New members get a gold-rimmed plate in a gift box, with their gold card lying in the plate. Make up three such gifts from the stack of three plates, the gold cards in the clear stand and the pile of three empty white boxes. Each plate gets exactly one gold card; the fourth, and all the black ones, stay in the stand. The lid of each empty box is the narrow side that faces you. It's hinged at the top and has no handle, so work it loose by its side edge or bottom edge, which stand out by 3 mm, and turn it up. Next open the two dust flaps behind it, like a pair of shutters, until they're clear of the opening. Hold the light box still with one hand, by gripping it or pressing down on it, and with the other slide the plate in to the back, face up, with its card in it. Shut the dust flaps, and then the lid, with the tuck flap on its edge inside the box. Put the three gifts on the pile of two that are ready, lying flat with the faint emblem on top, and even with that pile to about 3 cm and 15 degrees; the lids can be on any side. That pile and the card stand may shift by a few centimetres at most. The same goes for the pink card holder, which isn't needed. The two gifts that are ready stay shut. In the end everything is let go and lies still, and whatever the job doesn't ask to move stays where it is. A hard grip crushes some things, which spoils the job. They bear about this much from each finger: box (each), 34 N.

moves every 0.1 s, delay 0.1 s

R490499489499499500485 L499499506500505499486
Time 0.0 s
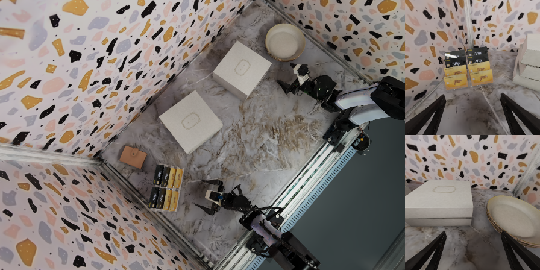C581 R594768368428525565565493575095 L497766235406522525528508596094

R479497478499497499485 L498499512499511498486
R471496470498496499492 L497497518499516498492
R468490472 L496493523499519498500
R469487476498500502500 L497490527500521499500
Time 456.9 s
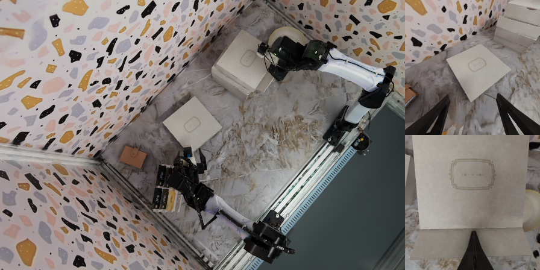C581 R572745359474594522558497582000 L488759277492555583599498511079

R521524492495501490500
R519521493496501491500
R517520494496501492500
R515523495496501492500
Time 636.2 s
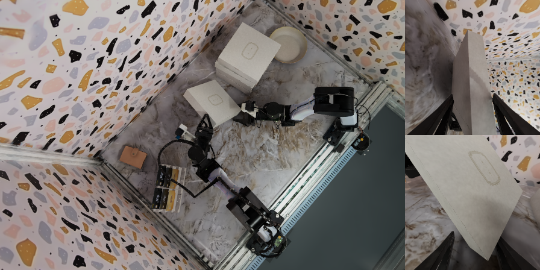C581 R539785325405530513514502599066 L506758313515515598513402513067

R501503501 L491494497503498503500
R501503501 L489492497503497503500
R501502501 L488491497504497503500
R501502501 L487490496504496504500
R501503501 L487490496504496504500
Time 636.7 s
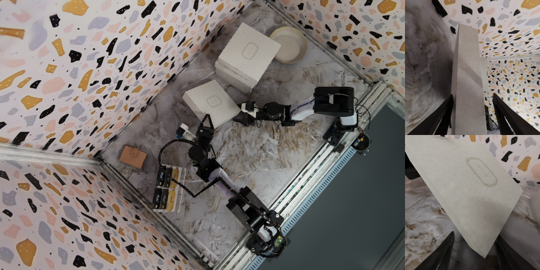C581 R539785325405530513514502599066 L506758313516515598513402513067

R501502501 L487491497504496503500
R501502501 L486490497504496503500
R501502501 L486489497504496503500
R501502501 L487490497503496503500
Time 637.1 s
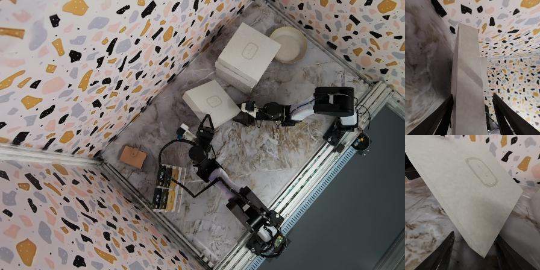C581 R539785325405530513514502599066 L506758313516514598514402512067

R501502501 L490492499503497502500
R501502501 L491494499502497501500
R501502501 L492496499
R501502500 L494497500
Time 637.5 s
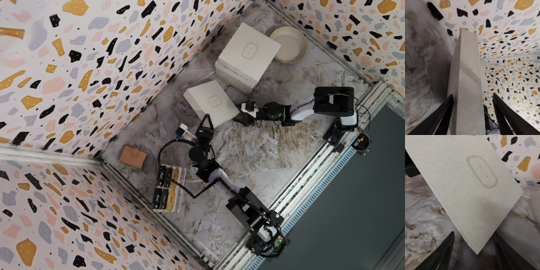C581 R539785325405530513514502599066 L505756312514512598515402509067

R500502500 L496499500
R500502500 L497500501
R500502500 L497500501
R500502500 L497499501
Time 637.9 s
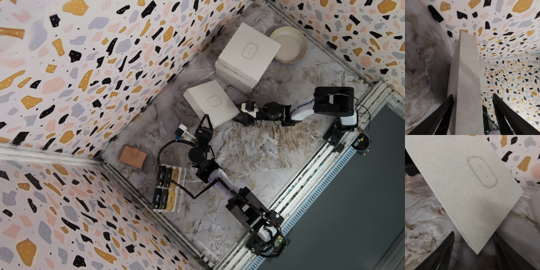C581 R539785325405530513514502599066 L505756312513512598515402510067

R500502500 L498499501
R500502500
R500502500
R500502500
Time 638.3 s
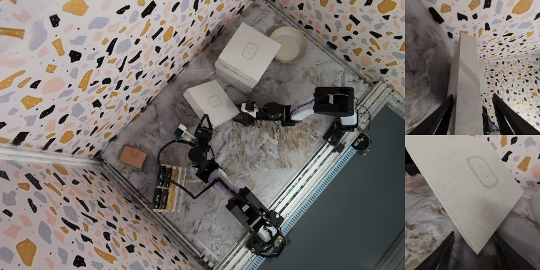C581 R539785325405530513514502599066 L504756312513511599515402509067

R500502500
hold
L501502500
L501502500
L500505499498501501500
L500507498497501502500
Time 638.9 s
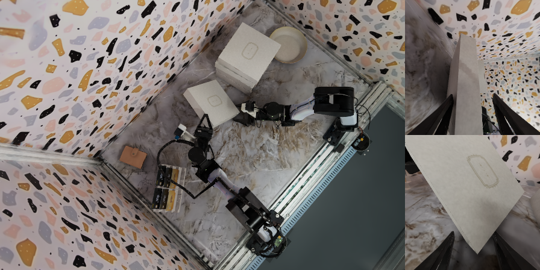C581 R539785325406531513514502599066 L504755312513511599515402509067

L499510497497501504500
L500512496496501505500
L500514496496501506500
L501516496495501507500
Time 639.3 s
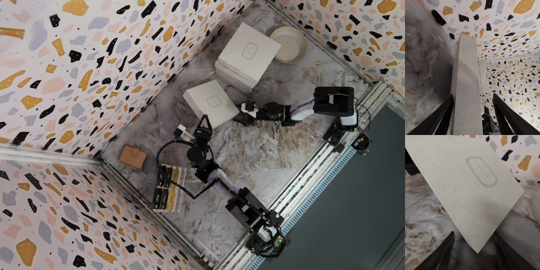C581 R539786325406531513514502599066 L503757312512515598519402512067

L500517495495501507500
L500518495494501507500
L500517494494501507500
L500517494494501507500
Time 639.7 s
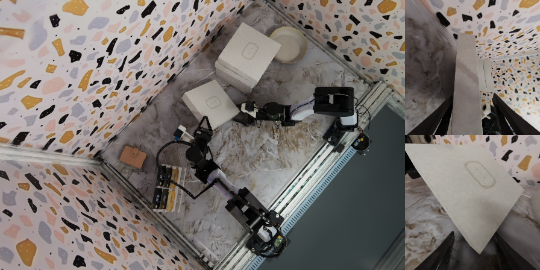C581 R539785325406531513514502599066 L503761311512519597524404516067

L501514495495501506500
L501513495496501506500
L501513496496501506500
L501512496496501505500
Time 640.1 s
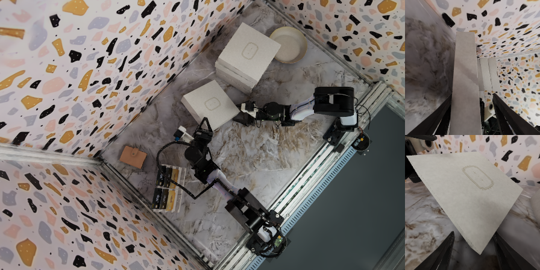C581 R539785325406531513514502599066 L503764310511523597529406519067

L501510496497501504500
L501508497498501502500
L501506497
L502505497
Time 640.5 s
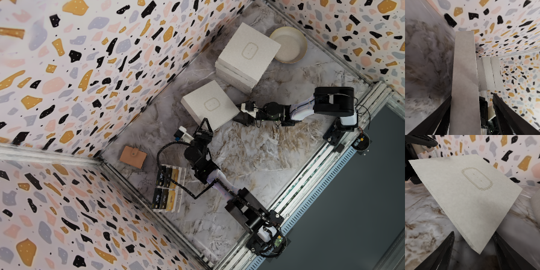C581 R539785325406531513514502599066 L502765309511525596531407521067

L502504498
L502504498
L502504498
L502503498
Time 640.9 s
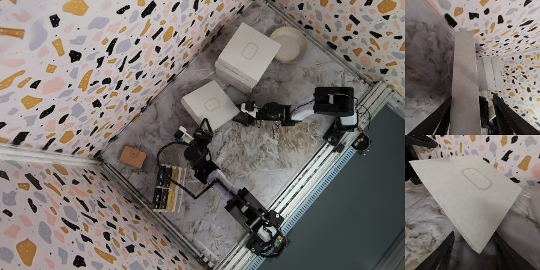C581 R539785325406531513514502599066 L502766309511526596532408521067

L502503498
L502503498
L502503498
L502502499
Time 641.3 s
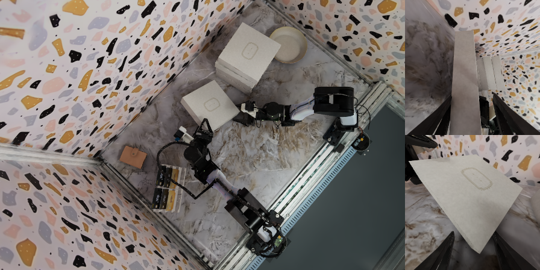C581 R539786325406531513514502599066 L502766309511526596533408521067

L502501499
hold
hold
hold
